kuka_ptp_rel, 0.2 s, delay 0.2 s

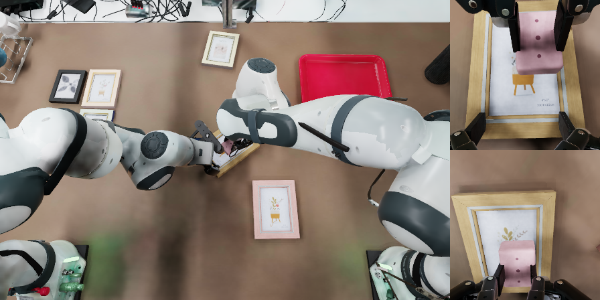R joints 66 33 -19 -106 38 135 74, 387 -10 73, -18 21 -96, -78 -63 1, 35. L joints -56 29 2 -137 0 190 -2, 354 64 20, 24 -31 -92, -79 -62 0, 89. Camera 10 -22 973, 36 3 -93, 2 -100 -3

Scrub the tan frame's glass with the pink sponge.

R: PTP_REL {A1 -0.35, A2 1.52, A3 0.43, A4 0.29, A5 1.00, A6 0.99, A7 -1.04}
R: GRIP(0.3)
